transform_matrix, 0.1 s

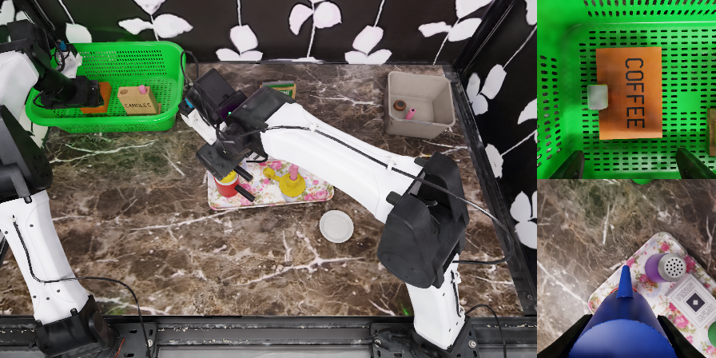R 343 88 144, 29 33 -90, 77 -64 1, 57. L 549 458 61, 37 1 -93, 5 -100 0, 78. Camera -3 -2 719, 45 -1 -89, 0 -100 1
right matrix: 0.568 0.770 0.292 0.343 0.694 -0.638 0.333 0.088 0.443 0.013 -0.896 0.144; gripper: 0.057
left matrix: 0.928 0.050 0.370 0.549 0.048 -0.999 0.015 0.458 0.370 0.004 -0.929 0.061; gripper: 0.078

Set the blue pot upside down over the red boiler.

right matrix: 0.582 0.770 0.260 0.341 0.709 -0.638 0.302 0.086 0.399 0.009 -0.917 0.122; gripper: 0.045
left matrix: 0.928 0.050 0.369 0.549 0.048 -0.999 0.015 0.458 0.370 0.004 -0.929 0.061; gripper: 0.079
